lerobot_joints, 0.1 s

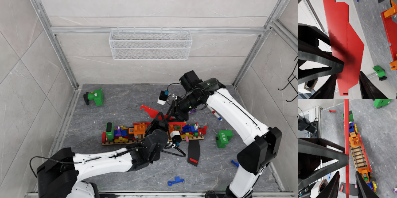R joints 30 104 105 -73 -33 -43, 298 -29 258, -3 61 -79, 97 -16 -17, 34. L joints -64 82 46 20 -54 100, 293 17 258, 97 -16 -16, -9 40 -91, 47. Camera -120 65 888, 64 -1 -77, 0 -100 1
{"right_j1.pos": 29.8, "right_j2.pos": 103.5, "right_j3.pos": 105.1, "right_j4.pos": -72.7, "right_j5.pos": -33.3, "right_j6.pos": -42.5, "right_grip.pos": 36, "left_j1.pos": -63.8, "left_j2.pos": 82.0, "left_j3.pos": 46.4, "left_j4.pos": 19.7, "left_j5.pos": -54.0, "left_j6.pos": 99.8, "left_grip.pos": 50}

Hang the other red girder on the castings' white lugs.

{"right_j1.pos": 29.8, "right_j2.pos": 103.4, "right_j3.pos": 105.0, "right_j4.pos": -72.7, "right_j5.pos": -33.3, "right_j6.pos": -42.5, "right_grip.pos": 31, "left_j1.pos": -63.8, "left_j2.pos": 82.0, "left_j3.pos": 46.4, "left_j4.pos": 19.7, "left_j5.pos": -53.9, "left_j6.pos": 99.8, "left_grip.pos": 38}
